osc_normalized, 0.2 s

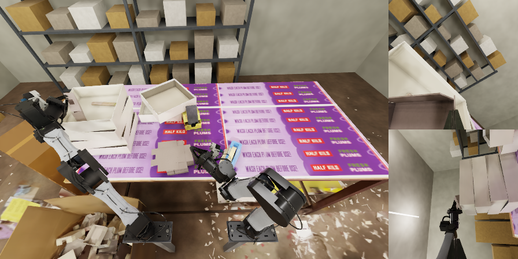R 293 27 235, 69 70 19, 1 25 -97, 0. L 487 620 390, 100 1 0, 1 -59 81, 1. Camera -125 6 860, 65 2 -76, 0 -100 -2

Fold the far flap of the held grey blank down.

[0.000, 0.000, 0.000, 0.000, 0.000, 0.000, 1.00, 0.079, -0.101, -0.011, 0.109, 0.059, -0.009, 1.00]
